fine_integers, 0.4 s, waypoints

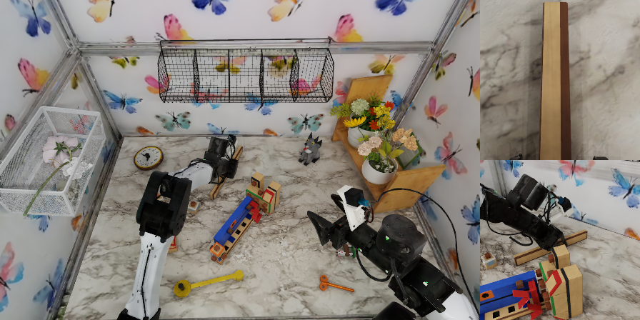R 240 -143 269, 81 55 -21, 56 -83 -2, 81. L 573 95 27, 64 -30 -71, -42 -91 1, 39. Camera -120 62 867, 65 0 -76, -1 -100 0
23979,-14277,26947,-20878,-6269,-16843,8056,57300,9520,2743,26942,-5836,11090,3860

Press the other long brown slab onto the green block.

23970,-14279,26963,-20862,-6283,-16833,8088,57250,9448,3216,26955,-5843,11095,0
